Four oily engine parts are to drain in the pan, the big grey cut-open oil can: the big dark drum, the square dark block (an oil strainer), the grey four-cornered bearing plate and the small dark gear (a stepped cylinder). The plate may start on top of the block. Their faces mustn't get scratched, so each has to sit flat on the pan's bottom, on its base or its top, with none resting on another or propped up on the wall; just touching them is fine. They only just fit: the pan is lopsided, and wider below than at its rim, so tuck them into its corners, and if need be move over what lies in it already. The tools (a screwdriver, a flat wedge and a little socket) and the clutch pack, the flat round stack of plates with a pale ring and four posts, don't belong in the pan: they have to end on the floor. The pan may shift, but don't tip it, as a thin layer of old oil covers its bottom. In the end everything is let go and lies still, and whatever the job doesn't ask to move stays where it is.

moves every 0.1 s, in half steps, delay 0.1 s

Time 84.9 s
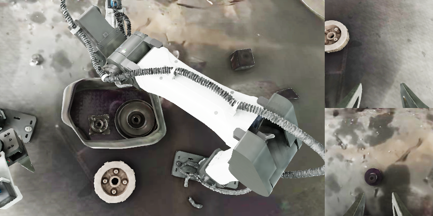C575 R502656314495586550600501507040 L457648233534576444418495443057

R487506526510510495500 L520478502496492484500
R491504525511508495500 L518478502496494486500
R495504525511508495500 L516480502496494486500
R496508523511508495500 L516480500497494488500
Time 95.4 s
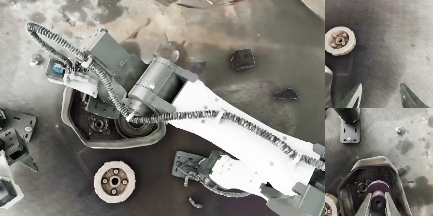C575 R492643277455589508521501598020 L460646233540573444419498441057

R466494484504488520490 L502494500
R459482492507490523490 L502494500
R458480499507492523490 L502494500
R456480503507492523490 L500494500
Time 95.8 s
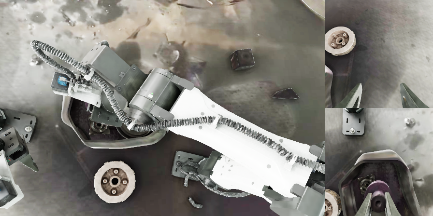C575 R492647274455589507519501598020 L460646233540573444419498441057

R458484507506494521490 L500494500
R458486507506494521490 L500494500
R460482504504494522490 L502494500
R460476506504494522490 L502494500
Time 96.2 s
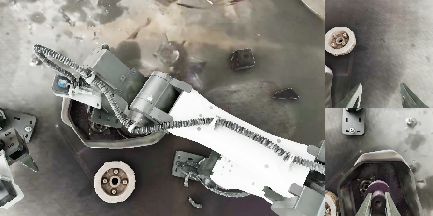C575 R492649274455589508519501598020 L460646233540573444420499441057

R458472507506494521490 L502494500
R458470507506494521490 L500494500
R460470504504494520490 L502494500
R462472504504494520490 L502494500
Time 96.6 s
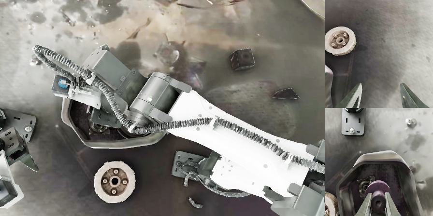C575 R492648274454589508519501598020 L460646233540573444420499441057

R462472504504494520490 L502494500
R462472504504494520490 L500494500
R462472504504494520490 L500494500
R462472504504494520490 L500494500
R464474504504494518490 L500494500
R472478503504494514490 L500494500
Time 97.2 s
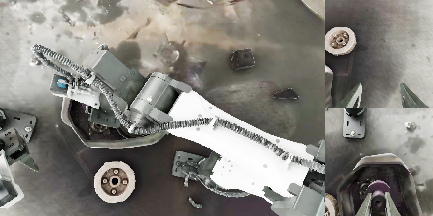C575 R490647274451587508517501598020 L460646233540573444420499441057

R480482504503496510490 L500494500
R484484504503498508490 L500494500
R485486506503498508490 L500494500
R487486506503498508490 L500494500
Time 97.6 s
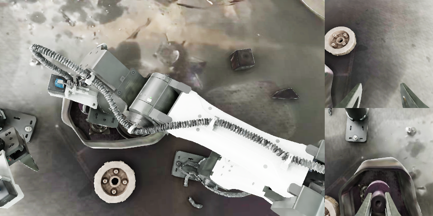C575 R489647274450586508517501599020 L460646233540573444420499441057

R487486506503498508490 L500494500
R489486505503498506490 L500494500
R489486505503498506490 L500494500
R489488505503498506490 L500496500
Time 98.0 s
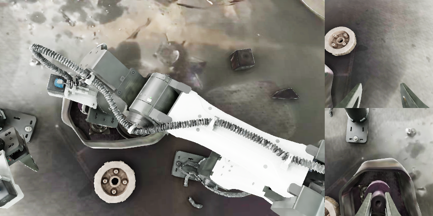C575 R489647274449586508517501599020 L460646233540573444420499441057

R489488505503498506490
R489488505503498506490
R489486505503498506490
R489486505503498506490
R489488505503498506490
R490488505
R490488505
R490488505
R490488505
R489518509502502502490
R485548512502504500490
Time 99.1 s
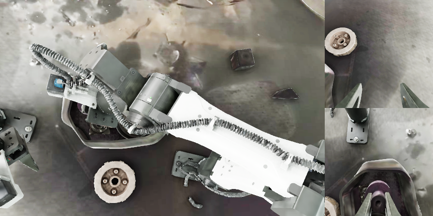C575 R488647275448585508517501599020 L460645233541572444420499440057

R485554512
R491576507
R493584507
R487584509
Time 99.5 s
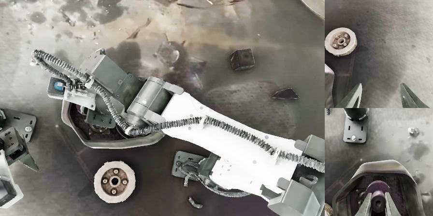C575 R488656274448585507516501599020 L460645233541572444420499440057

R481578512
R480552516502506500490
R479546514502506500490
R483544512
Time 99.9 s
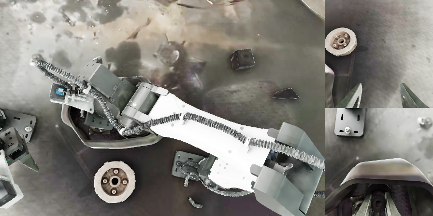C575 R486662274448585507516502599020 L460645233541572444420499440057

R489544509
R499548506500504496490
R501546508500504496490
R501542508
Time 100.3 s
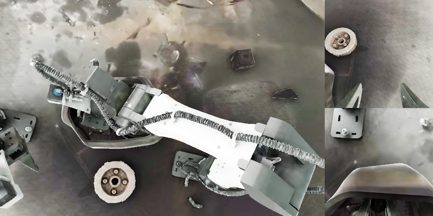C575 R484666274447585507515502599020 L460645233541572444420499440057

R497524510502504498490
R495504513502504500490
R497504510
R497504510
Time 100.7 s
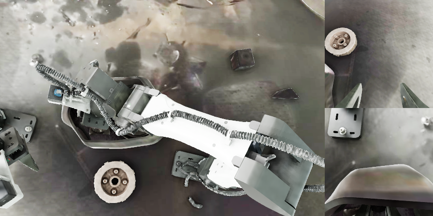C575 R484667275447584507516502599020 L460645233541572444420499441057

R497504510
R497504510
R497504510
R497504510
R497504510
R497504510
R497504508
R497502508
R497500506
R497500506
R497500506
R497500506
R497500506
R496500504
R498500504
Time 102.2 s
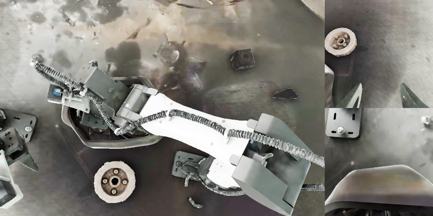C575 R483668275447585508516501599020 L460645233541572444420499441057

hold
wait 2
R502510500
R506522497500500498490
R504514498500500498514
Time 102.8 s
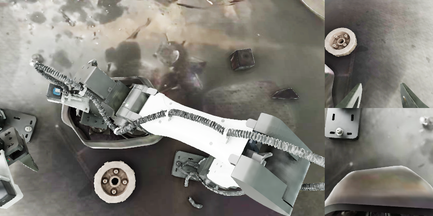C575 R483668276447584508517501599020 L460645233541572444420499441057

R506508497498500498513
R506506495498500498512
R509508493
R510480495498500496500
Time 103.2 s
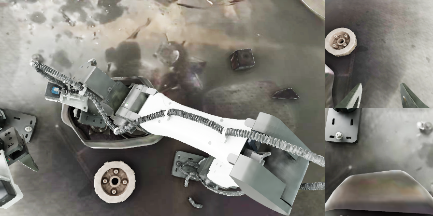C575 R482667277445583509517500599032 L460645233541572444420499441057

R510452495498500498500
R517432492
R529420485496496496500
R529404489496502496500
